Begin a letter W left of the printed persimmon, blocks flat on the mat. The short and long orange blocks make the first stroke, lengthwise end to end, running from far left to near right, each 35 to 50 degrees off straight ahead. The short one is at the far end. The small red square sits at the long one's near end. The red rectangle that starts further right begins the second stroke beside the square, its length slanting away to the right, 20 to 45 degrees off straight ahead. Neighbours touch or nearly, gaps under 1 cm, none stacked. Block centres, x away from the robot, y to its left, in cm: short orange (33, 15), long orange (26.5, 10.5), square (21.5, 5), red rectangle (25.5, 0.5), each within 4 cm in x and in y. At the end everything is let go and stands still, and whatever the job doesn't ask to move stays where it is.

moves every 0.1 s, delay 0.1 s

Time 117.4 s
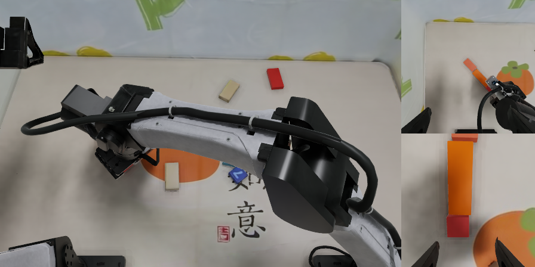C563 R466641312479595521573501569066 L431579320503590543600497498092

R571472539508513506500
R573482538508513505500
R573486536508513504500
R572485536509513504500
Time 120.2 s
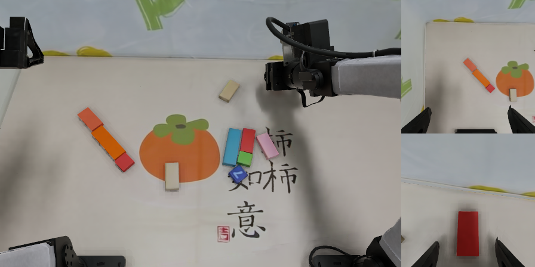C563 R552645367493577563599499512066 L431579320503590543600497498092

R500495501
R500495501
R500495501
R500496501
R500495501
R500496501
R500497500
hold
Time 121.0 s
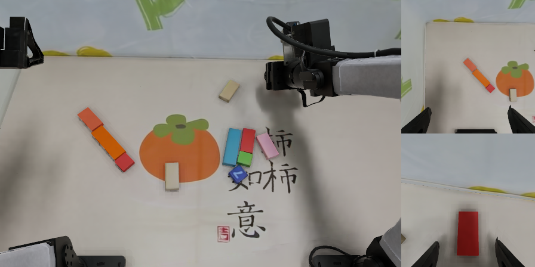C563 R552644367492577564599500512066 L431579320503590543600497498092

hold
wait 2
R500503502
R500506504
R500514506
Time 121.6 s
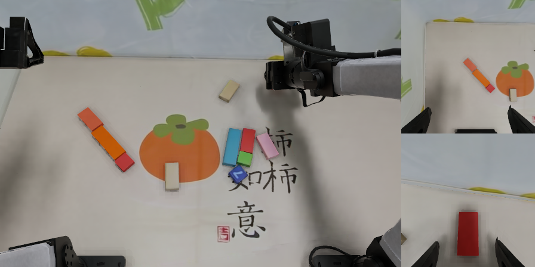C563 R552644368492576565599500512066 L431579320503590543600497498092

R500522509
R500529508497501499500
R500534506495500498500
R500525506496500499500
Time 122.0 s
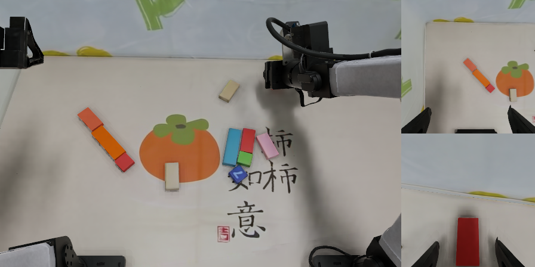C563 R552648369492576565599500512066 L431579320503590543600497498092

R499517508
R499511508
R498510508
R498510506
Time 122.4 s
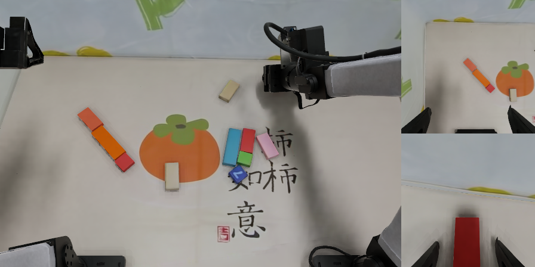C563 R552650370493576564599500512066 L431579320503590543600497498092

R498510506
R499510506
R499510506
R499509503
R500505502
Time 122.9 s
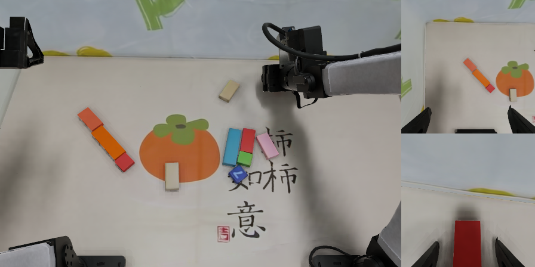C563 R552652371493577563599500512066 L431579320503590543600497498092

R500501502
hold
hold
hold
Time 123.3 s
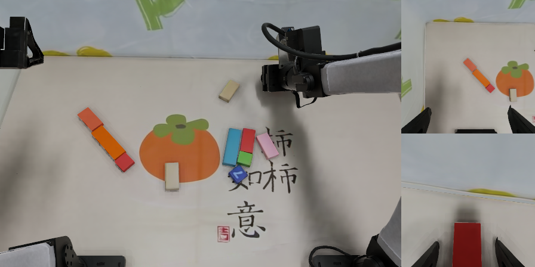C563 R552652372493577564599500512066 L431579320503590543600497498092

hold
R500502499500500500479
R500503499500500500478
R500503499500500500489
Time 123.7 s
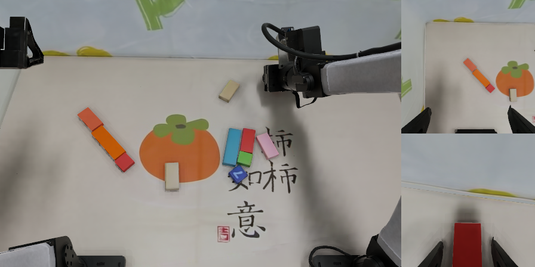C563 R552652372493577564599500512045 L431579320503590543600497498092

R500503498
R500503498
R500502498
R500502498
R500502498
R500502498
R500502498
R500502498
R500502498
R500502498
R500502498
R500502498
R500502498499500499460
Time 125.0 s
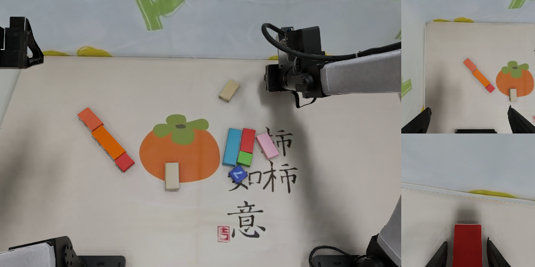C563 R552652372492576564599500512038 L431579320503590543600497498092

R501502498499500499460
R501502498499501499470
R501502498499500500470
R501502498499500500470
R500497499500500500490
R499492500501500500490
R499480502503500501490
R500469504505500501490
R496456498505498501490
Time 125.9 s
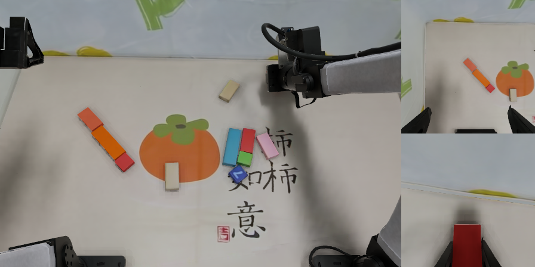C563 R552652371493578563599499512031 L431579320503590543600497498092

R490444494506495502490
R476440488508485502490
R463446482508475502490
R451462476505466501490
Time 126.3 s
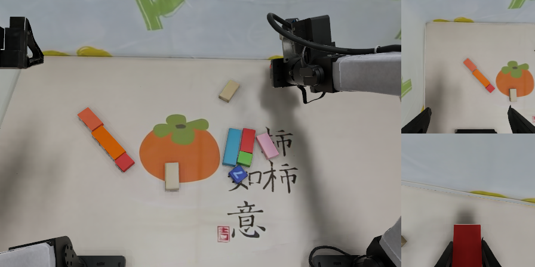C563 R549640367487576564598499520031 L431579320503590543600497498092

R448473474503461500490
R447478474504458500490
R446477475505457501490
R444475476506456502490
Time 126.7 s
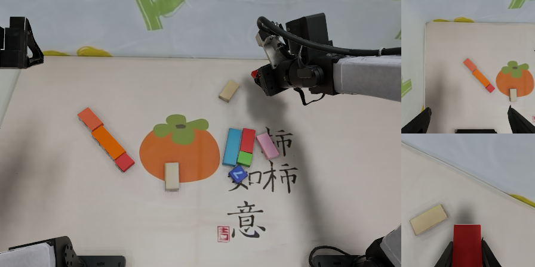C563 R536640358467579552584500555031 L431579320503590543600497498092

R442472478507456503490
R441470482509456504490
R441474481509456504490
R443483479507456503490
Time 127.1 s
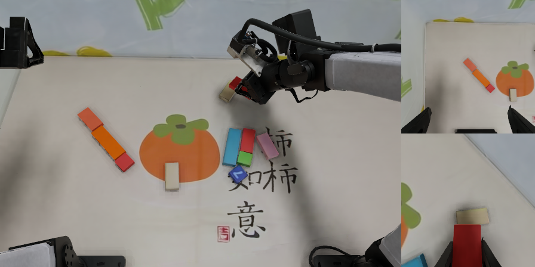C563 R522637350448578534554499584031 L431579320503590543600497498092

R444486477506456503490
R444485478507456505490
R444482478508456506490
R445482478508456506490
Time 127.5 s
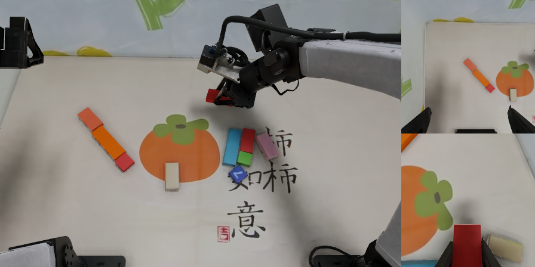C563 R508638342440579509515501599031 L431579320503590543600497498092

R445483477508456507490
R446484478508456508490
R447486477508457509490
R448488478508457509490
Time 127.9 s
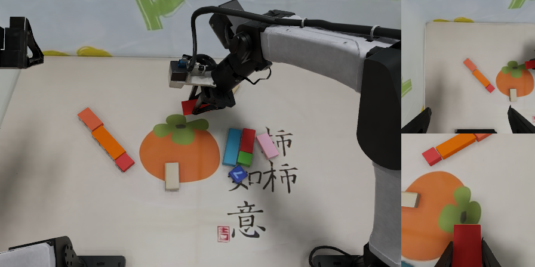C563 R494637335442579483473501596031 L431579320503590543600497498092

R449491477507458510490
R453495480507462511490
R458499481507466511490
R463503483506472510490
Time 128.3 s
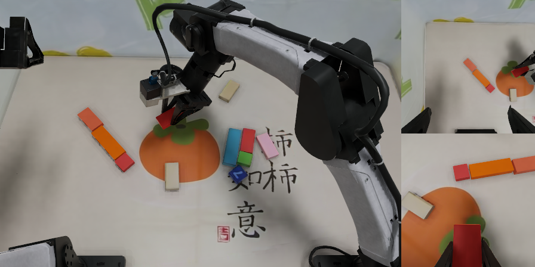C563 R481639328451578462438500579031 L431579320503590543600497498092

R465506483505476510490
R469514483504482509490
R472521482503486508490
R478520483502491506490
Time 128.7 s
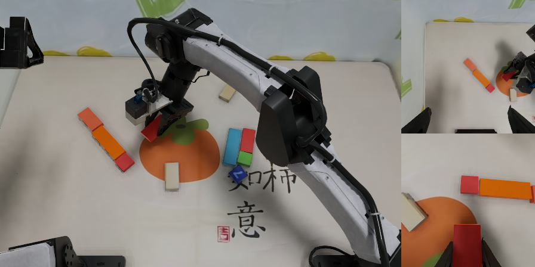C563 R474646323457578454424496565031 L431579320503590543600497498092

R480517485501495505490
R485511483499497503490
R486503482499498503490
R488499484
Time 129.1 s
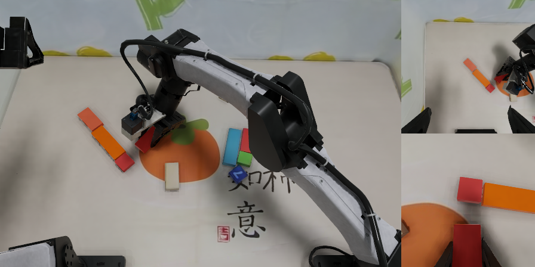C563 R469652321454577455422490562031 L431579320503590543600497498092

R488499483
R491500484
R493500486
R494500486
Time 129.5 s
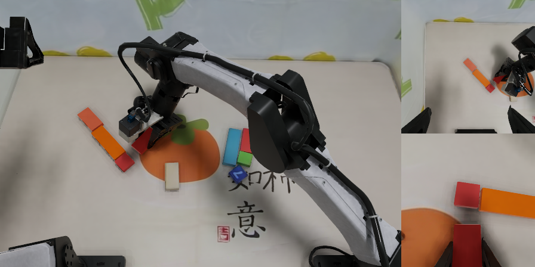C563 R468652320454576455422490562031 L431579320503590543600497498092

R494500487
R494500487
R494500487
R495500488
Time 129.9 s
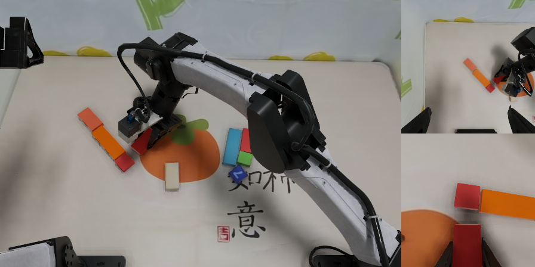C563 R467652319454576454422490562031 L431579320503590543600497498092

R500500500500500500490
R500500500
hold
hold
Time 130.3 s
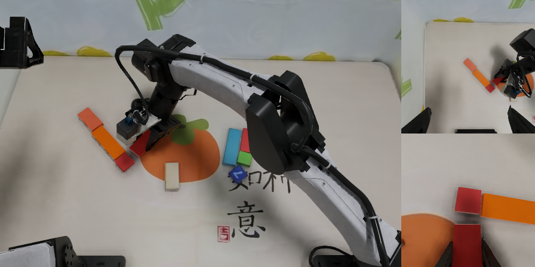C563 R467652318454576454422490561031 L431579320503590543600497498092

R499497500
R498494499
R497495497
R496495494
R497496495
R498498496
R498498496
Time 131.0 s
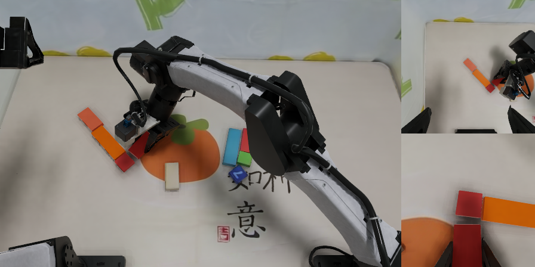C563 R467652317454576454422490562031 L431579320503590543600497498092

R499499496
R499498497
R499498496
R499498497
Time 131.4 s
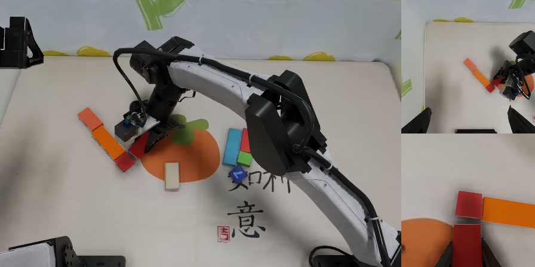C563 R466652317454576454422490562031 L431579320503590543600497498092

R499499497
R499498497
R499498498
hold
hold
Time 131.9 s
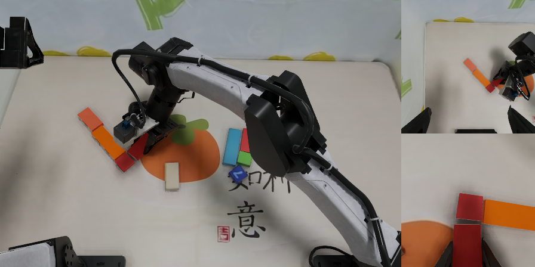C563 R466652316454576454422490562031 L431579320503590543600497498092

hold
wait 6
R500498501501500501536
R500498501501500501536
R501498501501500500528
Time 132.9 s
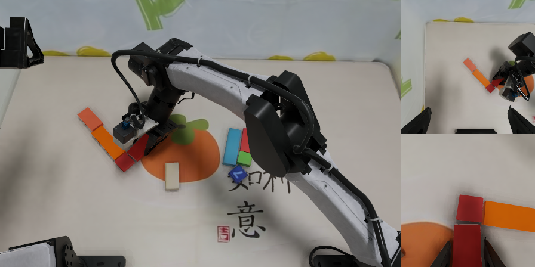C563 R466652316454576454422490562065 L431579320503590543600497498092

R501499502
R501494504502500501500
R500489505
R499477505504500503500
R497465507505500505500
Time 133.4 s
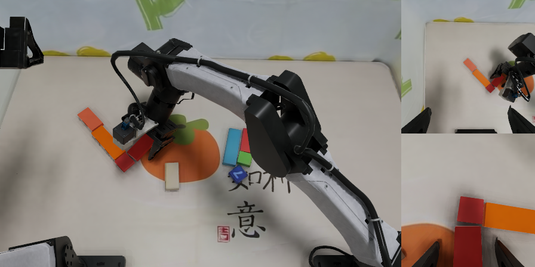C563 R466652315454576454422491562065 L431579320503590543600497498092

R504450503504500504500
R509437498503500505500
R518431493503500506500
R529432487502500505500
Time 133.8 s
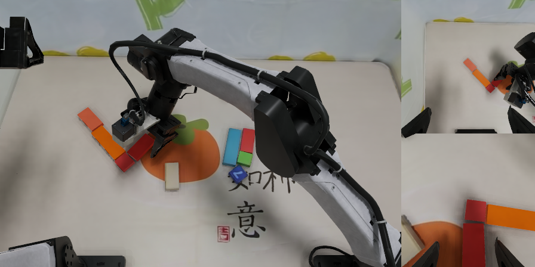C563 R470640313456577455422491561065 L431579320503590543600497498092

R533447486500500503500
R532460488
R524474494500501503500
R518481500500501503500
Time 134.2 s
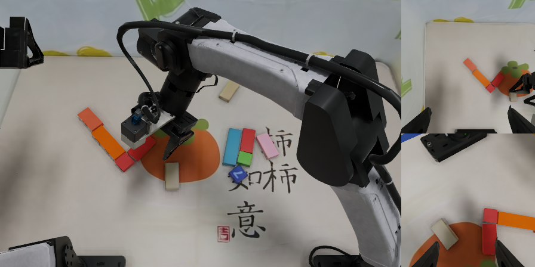C563 R480628305458577453420493560065 L431579320503590543600497498092

R509485506501501504500
R505486508501501505500
R503486508501501505500
R502486508501502505500
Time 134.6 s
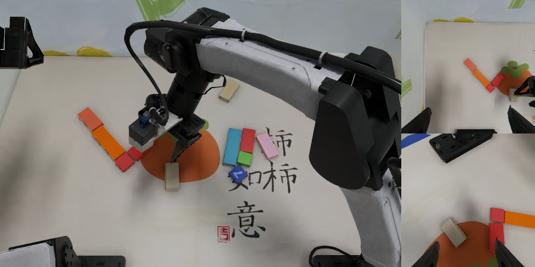C563 R481628304458577452420494560065 L431579320503590543600497498092

R502485508501502505500
R502485509501502505500
R501486507501501505500
R499490504501500504500
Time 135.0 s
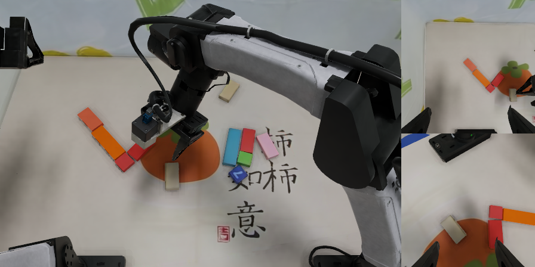C563 R483625306456577454421491561065 L431579320503590543600497498092

R497494501
R497497500
R497497500
R498498500
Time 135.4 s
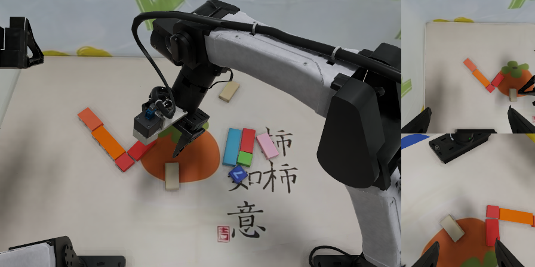C563 R482625306455576454421490561065 L431579320503590543600497498092

R498498501
R498498501
hold
hold
